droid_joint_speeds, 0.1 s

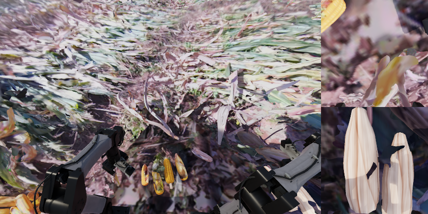R joints -61 90 97 -84 5 -63, 142 -529 407, 3 -23 -97, 2 -97 23, 68. L joints -8 79 56 -76 4 111, 178 220 270, -17 -4 -99, -87 48 13, 63. Camera -113 -19 1023, 70 5 -71, 6 -100 -1

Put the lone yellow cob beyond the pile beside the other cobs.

[0.00, 0.00, 0.00, 0.00, 0.00, 0.00, 0.27, 0.01, 0.01, -0.01, -0.01, 0.00, 0.01, 0.31]
